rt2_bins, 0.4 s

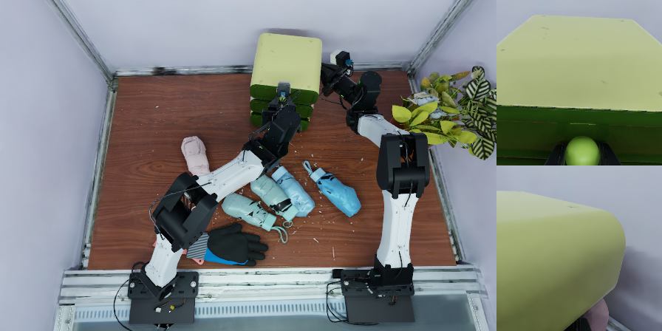R 647 -176 153, 77 64 -3, 64 -77 4, 0. L 498 -48 190, 95 -15 -27, -14 -99 3, 23. Camera 15 45 927, 35 1 -93, -1 -100 -2

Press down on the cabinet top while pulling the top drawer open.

0 133 134 129 129 127 130 255 127 125 128 129 128 140 218
